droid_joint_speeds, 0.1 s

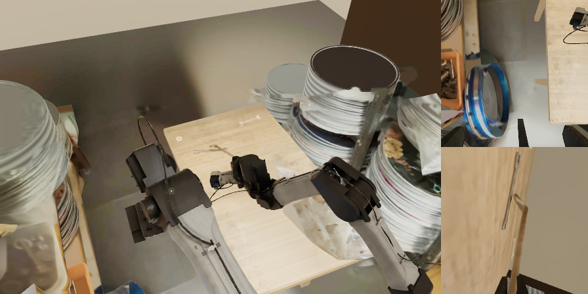R joints 27 140 86 35 27 -89, 594 -17 52, 96 -3 -29, 29 13 95, 10. L joints 14 77 98 -83 6 11, 279 278 302, 48 0 -88, 1 -100 0, 92. Camera -154 320 933, 66 -25 -71, -35 -94 1

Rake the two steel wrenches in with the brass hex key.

[0.14, -0.30, -0.62, 0.30, 0.10, 0.07, 1.00, 0.00, 0.00, 0.00, 0.00, 0.00, 0.00, 0.00]
